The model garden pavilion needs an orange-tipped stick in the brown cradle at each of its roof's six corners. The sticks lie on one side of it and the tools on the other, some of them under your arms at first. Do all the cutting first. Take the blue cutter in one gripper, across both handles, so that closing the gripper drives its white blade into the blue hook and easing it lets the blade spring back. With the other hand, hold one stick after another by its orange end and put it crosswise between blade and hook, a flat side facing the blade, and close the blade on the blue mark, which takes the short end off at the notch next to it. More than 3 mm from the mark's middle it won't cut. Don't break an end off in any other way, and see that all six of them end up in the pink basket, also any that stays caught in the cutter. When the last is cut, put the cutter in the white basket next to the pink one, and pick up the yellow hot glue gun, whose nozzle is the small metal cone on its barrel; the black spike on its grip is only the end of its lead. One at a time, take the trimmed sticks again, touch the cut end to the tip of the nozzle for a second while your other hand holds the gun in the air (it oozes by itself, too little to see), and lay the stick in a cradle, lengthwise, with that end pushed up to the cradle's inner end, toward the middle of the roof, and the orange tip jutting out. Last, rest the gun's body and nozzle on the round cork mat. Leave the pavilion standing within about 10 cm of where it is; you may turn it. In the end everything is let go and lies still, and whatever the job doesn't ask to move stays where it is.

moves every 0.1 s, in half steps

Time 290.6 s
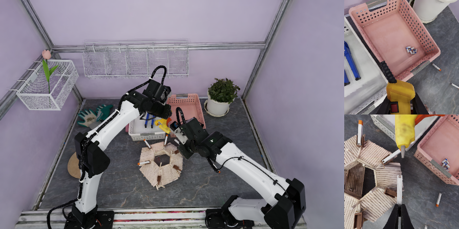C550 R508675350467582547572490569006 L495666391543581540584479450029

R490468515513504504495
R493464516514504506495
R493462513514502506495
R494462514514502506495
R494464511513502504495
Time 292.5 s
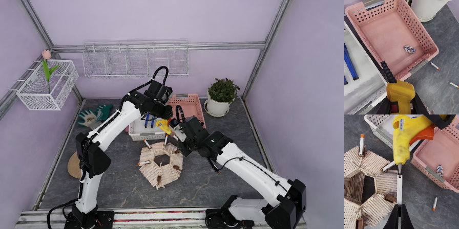C550 R507671352465578552573487567006 L497666390544581539584479450029

R501504499 L507500493
R501504499 L507500493
R501506499 L506500494
R501504499 L506500494500502500490
R501504499 L504500496
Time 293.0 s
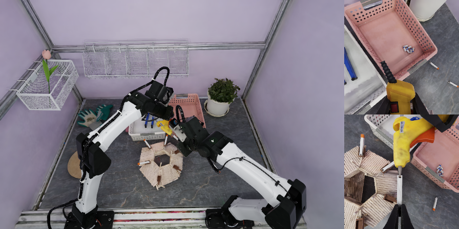C550 R507671352465578552573487567006 L498666389544581539584480449029

R501504499 L503500497
R501504499 L503500497
R501504499 L503500497
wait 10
R509504494501494499495
R517506489504488496495
R520508492510476490495 L499500501
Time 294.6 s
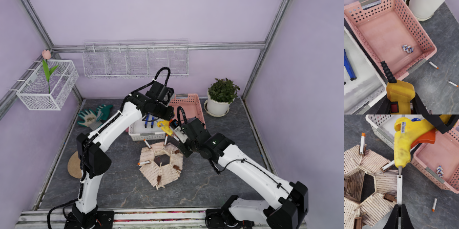C550 R508671351464577553571486569006 L499666388544581539583480448029

R518510496514466486495 L494500506
R514512503517460480495 L490500510
R511514506517456478495 L487500510
R511516506517454475495 L484500513500496500490
R513518504516452473495 L481500515
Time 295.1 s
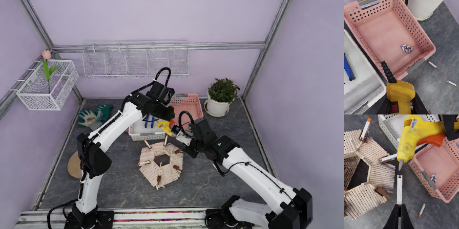C550 R512673352461576552551471581006 L499667388544581538583479448029

R506508506514450475495 L481500515
R500504506512448475495 L481500515500496500490
R497506506506446475495 L481498515
R497502506500446475495 L481500515501496499490
R497496506497446477495 L481500515
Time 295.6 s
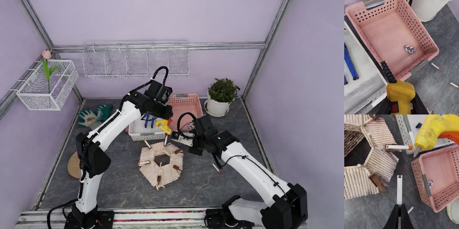C550 R514676355460581544521461590006 L496667390543581539584479450029

R497494500493446479495 L481500515501496499490
R494498491489446480495 L481498515
R494502486483446480495 L483496514501496499490
R492504480479446484495 L482496513
R490504476475446486495 L482496513
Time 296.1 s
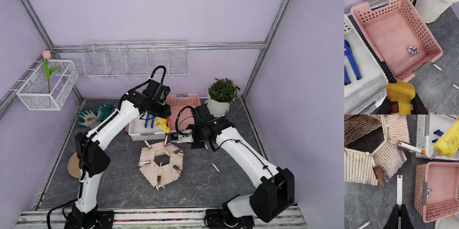C550 R514677356461588527488466593006 L494667392543581540585479452029

R490504470472448488495 L483496511
R490504467472448491495 L483496511501496499490
R492512469472458494495 L487496510
R493516470473470496495 L489496508
R495516472476480496495 L489496508
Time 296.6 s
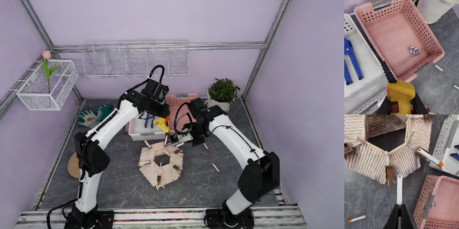C550 R513679355464593507464479591006 L493667393542581540586479453029

R495514477479488498495 L489496508
R493510484483492500495 L489496508
R493512487484494501495 L490496507
R492512489484496501495 L491496506
R493506490486498503495 L491496506
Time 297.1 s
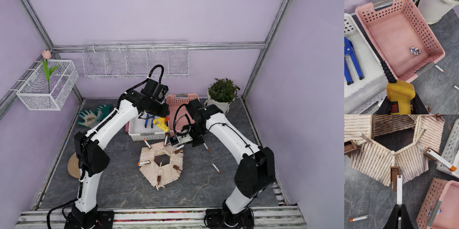C550 R513682354465594501460484590006 L493667393542581541586479453029

R494502489487498501495 L491496506
R494498489489498503495 L494496503
R494496489489500503495 L497492500
R494496489489500503495 L500492497
R494496489489500503495 L500490497
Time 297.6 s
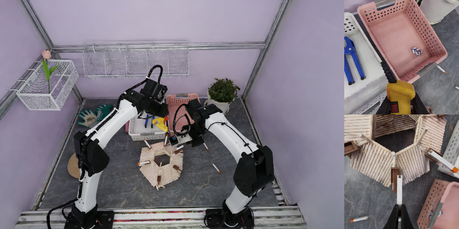C550 R512683354465594499459486590006 L491668394542581541586479454029

R496498490491500503495 L500490497
R499498490493500501495 L500490497
R500498494 L500492497
L500492497
L500492497
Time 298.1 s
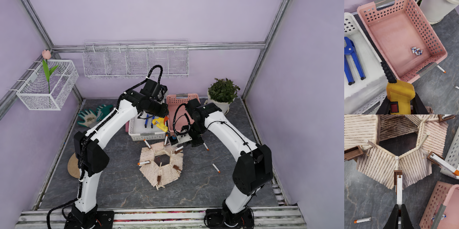C550 R512682353464593495459489591006 L491668394542581541586479454029

L500492497
L501494499
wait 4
R500502500
R499504499
R499506496
R497508494
R499508496
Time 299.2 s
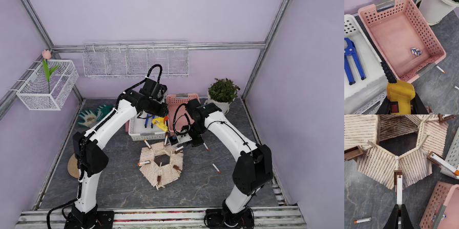C550 R512682353464593495459489591006 L491666394542581541586479453029

R499508496
R500506497
R500506497
R501506496
R501506496
R501504496
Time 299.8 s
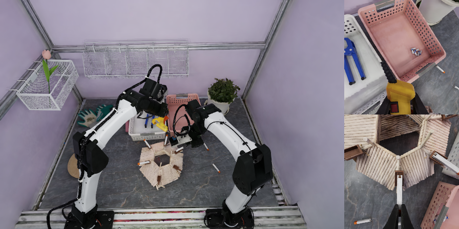C550 R512684352465593495459490591006 L491666394542581541586479453029

hold
R500496500
R500494500
R500494500
R500494497
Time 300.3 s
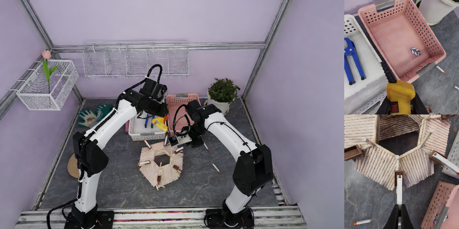C550 R512684352464593495460489591006 L491666394542581541586479453029

hold
hold
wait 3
R500506500
R501510501497500500495
R500514503496500499495
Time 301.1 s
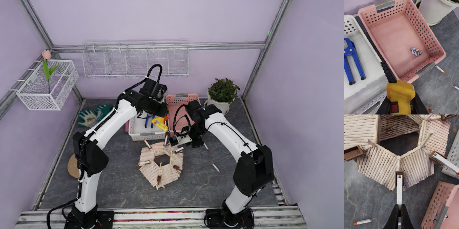C550 R512683352464593495460489591006 L491666394542580542586479453029

R499516504496500499495
R499518504494500497495
R499522504492500497495
R499522504492500497495
R499520504493500499495
R497516503
R494514503
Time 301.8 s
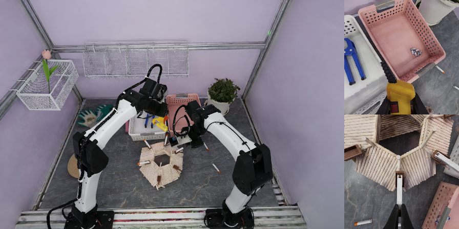C550 R512685352465593494460491591006 L491666394542580542586479453029

R492516500
R489516500
R492516500
R494514503
R497514503
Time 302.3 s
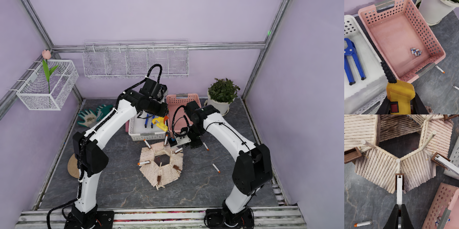C550 R511685352465593494460491591006 L491666394542580542586479453029

R497514503
R497514503
R497514503
R497510500
R497508500
R497506500
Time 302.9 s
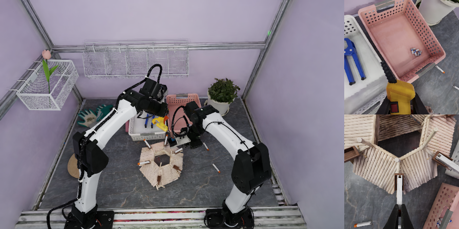C550 R511686352465594493460492591006 L491666394542580542586479453029

R497506500
R497504500
R499502501500500500523
R500500500500500500523
R501484499506500503517
R503464494511500506500
R511446497516500507500
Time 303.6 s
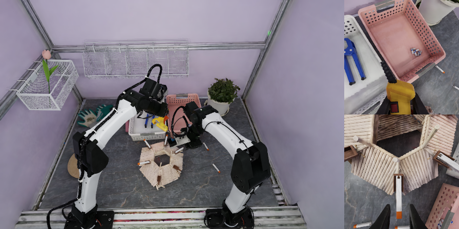C550 R511686352465594493460492591028 L491666394542580542586479453029

R521430499517500509500
R535428507514502509500
R545432512511504506500
R548458515508518509500
R542482509506528509500
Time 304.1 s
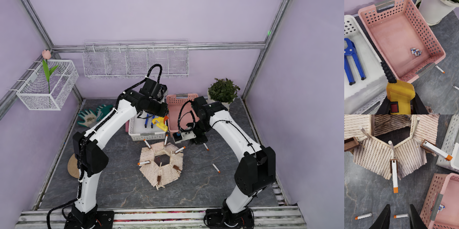C550 R517680355462593499467487593028 L491666394542580542586479453029

R537500506504538513500
R532508513504546513500
R531510523508552514500
R529508530510554516500
R529508533510554516500
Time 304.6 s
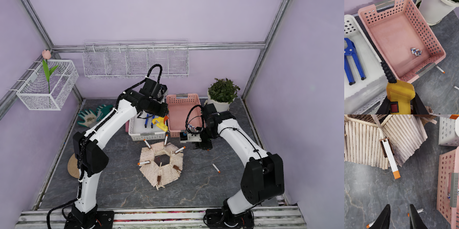C550 R524688355460591507495490599028 L491666394542581541586479453029

R531506537513554516500
R531506537513556516500
R531506537513556516500
R531504540513556516500
R532504544514556514500
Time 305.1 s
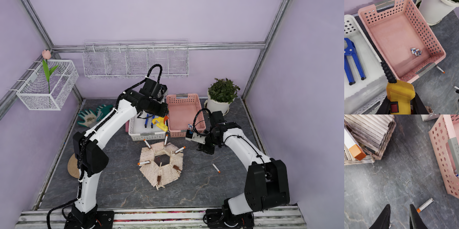C550 R530696357459589519529493595028 L491666394542581541586479453029

R534504543513556513500
R535504544514556511500
R539504546514558511500
R543506547514558509500
R546506547516560507500
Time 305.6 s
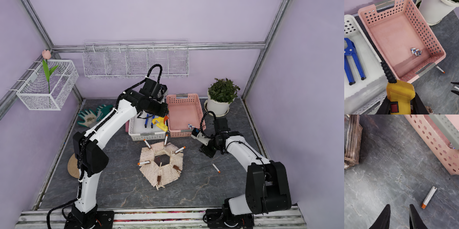C550 R535704360460587529556498583028 L491666394542581541586479453029

R546504550516560507500
R546502550516558507500
R545498551517554506500
R539492546517546503500
R536492543516540502500
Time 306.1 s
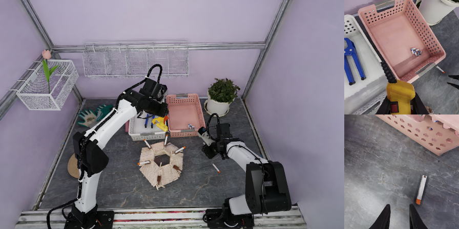C550 R541710363467586539579502561028 L491666394542581541586479453029

R534490540514534500500
R534490537514530500500
R532494533513528499500
R528494528511524497500
R528494528511522497500
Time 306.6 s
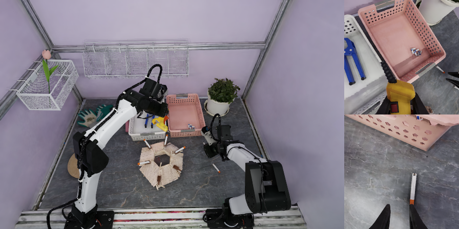C550 R543712365471584545587504549028 L491666394542581541586479453029

R528494528511522497500
R527492527511522497500
R524490524510518496500
R521484524510512496500
R520482523511508494500
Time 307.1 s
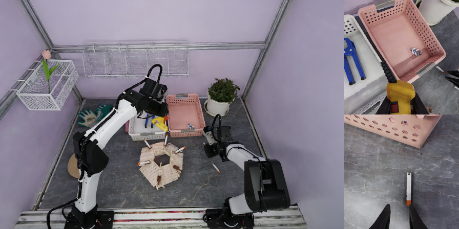C550 R545714366474584547591505541028 L491666394542581541586479453029

R518482521511508494500
R518482524511506494500
R514482520510506496500
R510484516509504497500
R506486511507502499500
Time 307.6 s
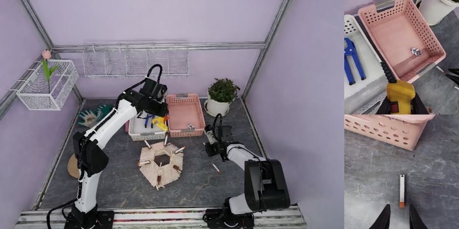C550 R547713368477584550592502539028 L491666394542581541586479453029

R503488509
R500488506
R499490504
R499492501
R499496501
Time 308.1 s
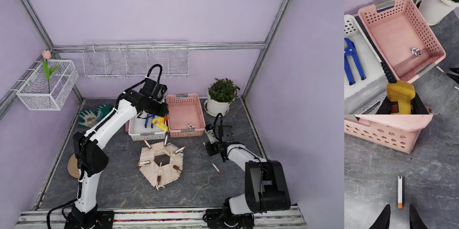C550 R547712369477582552592501538028 L491666394542581541586479453029

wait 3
R499514499
R499530496
R499540496
R499554490
R497556489492498500500
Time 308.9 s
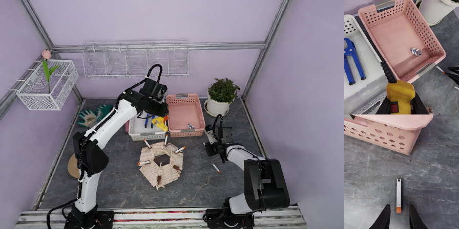C550 R547714370477581554592500538028 L491666394542581541586479453029

R497550491494498500500
R497538491
R497530489
R499526487494498500500
R499526484492498500500
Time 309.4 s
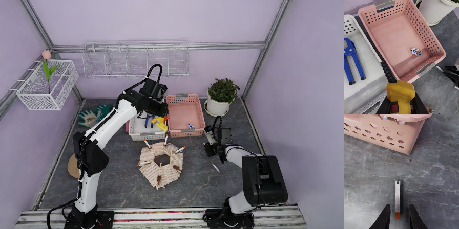C550 R547716371477581555592500538028 L491666394542581541586479453029

R497528483492498500500
R497528483492498500500
R499524484492500500500
R499516487494500500472
R499506496497500500472
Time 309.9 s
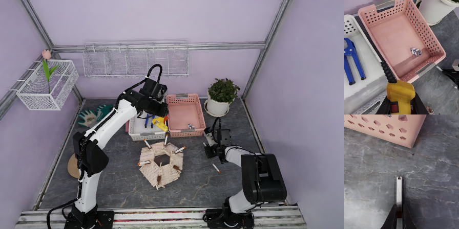C550 R547719370477582552592501538008 L491666394542581541586479453029

R500504494497500500490
R500504494497500500495
R500504494497500500495
R500504494497500500495
R500486494
R500466494
R499442493500500500495 L501500499
R497420494506500500495 L504500496
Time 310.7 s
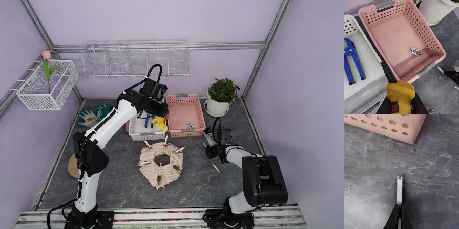C550 R547718368477584550592502538006 L491666394542581541586479453029

R490400496520498497495 L504500496
R483392491530498499495 L504500496500502500490
R480404486531498497495 L504500496
R476412479528498497495 L507500493
R476420473524498499495 L510500493
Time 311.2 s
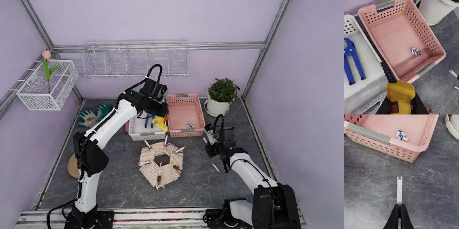C550 R544699365476574563591494541006 L492666394542581541586479453029

R475418472524496499495 L511500492
R473414470521496499495 L511500492500504500490
R472414469516496499495 L511500492
R471414470513496499495 L510500493
R472402474510496499495 L510500493
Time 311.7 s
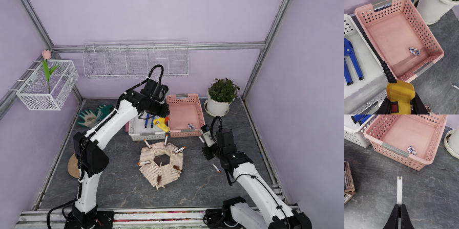C550 R536686358472568568588490547006 L493666393543581541585479452029

R473394473507494499495 L511500492
R473398470503494497495 L511500492500504500490
R456424467494488494495 L510500493
R439454464489482491495 L510500493
R441476471487484490495 L509500494
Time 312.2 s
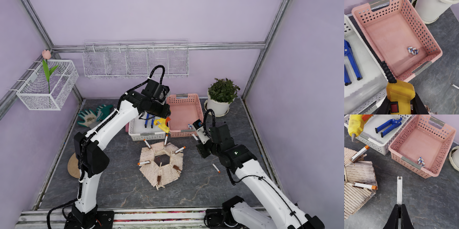C550 R526672353466570562581488558006 L494666392543581540585479451029

R442488478487486487495 L510500493
R448486484489488489495 L510500493
R448476490493488490495 L509500494
R469474497499496496495 L506500494
R475472503503500497495 L504500496
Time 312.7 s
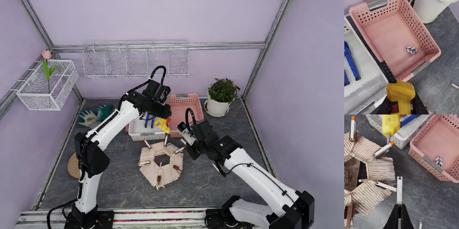C550 R515675349466580550573489568006 L495666391544581540584479451029

R479472507 L504500496
R472470511507502501495 L503500497
R474470514507502504495
R477468514507502504495 L501500499
R479466515508504506495
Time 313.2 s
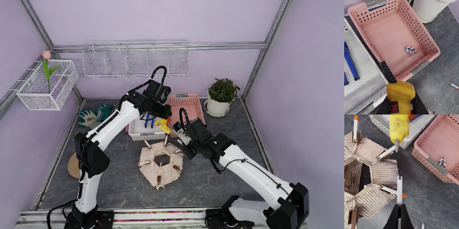C550 R511675350467581548572489569006 L496666391544581540584479451029

R477466514510504504495
R477468514510504504495
R479466515510504504495
R484464515510504507495
R491464514510504507495
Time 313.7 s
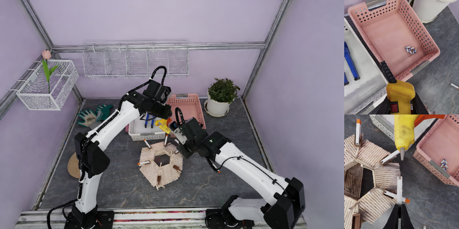C550 R508675350468582548572488569006 L496666391544581540584479451029

R493464513510502507495
R493464513510502507495
R493464513510502507495
R494472508508502506495
R497482506507502504495
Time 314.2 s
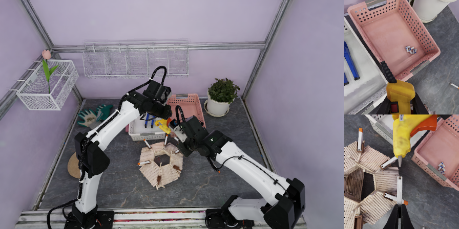C550 R508672351467580550572488568006 L496667391544581540584479451029

R499490504
R499490501
R497492500
R499494499
hold
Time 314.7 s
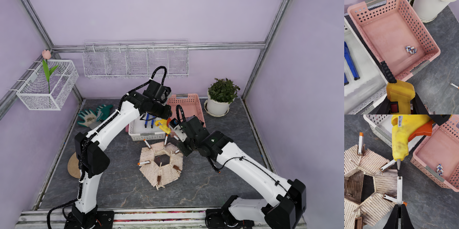C550 R507671352466578552573487567006 L496667391544581540584479451029

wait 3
R499504499 L501498499
R497508497 L503500497
R499508499 L503500497
R499508499 L503498497500502500490
R501510499 L504496496
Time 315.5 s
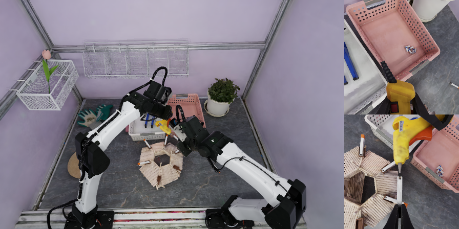C550 R507670352465578552573487567006 L496667390544581539584479450029

R501510499 L507496493
R503510497 L511496492500504500490
R503510497 L511496492
R503510497 L507496493
R501508499 L504496496
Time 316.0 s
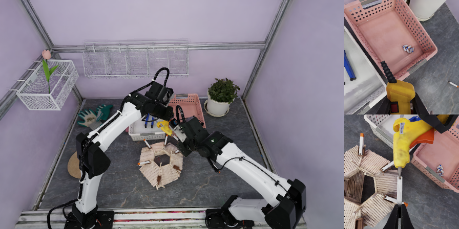C550 R507671352465578552573487567006 L498667389544581539583479449029

R501504499 L504496496
L504496496500502500490
L504496496
L503496497
L501496499
L501496499
L501496499
L501496499
L501496499
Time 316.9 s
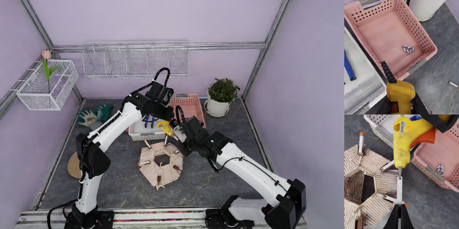C550 R507671352466578552573487567006 L498667389544581539583479449029

hold
hold
hold
hold
R501504499
R501504499
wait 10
R511504483 L499498501
